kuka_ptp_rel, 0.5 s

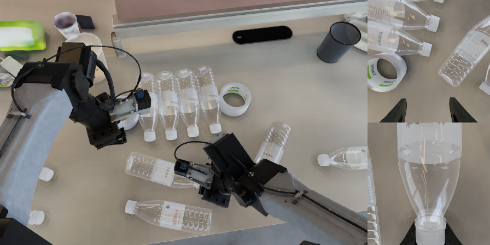R joints 30 81 35 -24 -14 -33, 218 -58 23, 17 37 -91, 91 -41 0, 30. L joints -9 107 91 -71 14 66, 351 131 131, 2 -26 -97, -97 -24 4, 56. Camera 101 10 700, 40 -6 -91, -14 -99 0

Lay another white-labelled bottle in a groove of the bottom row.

R: PTP_REL {A1 0.01, A2 -4.00, A3 5.08, A4 -6.16, A5 0.32, A6 0.30}
R: GRIP(14.6)
L: PTP_REL {A1 3.89, A2 -20.31, A3 -25.01, A4 -3.96, A5 6.28, A6 27.22}
L: GRIP(74.3)
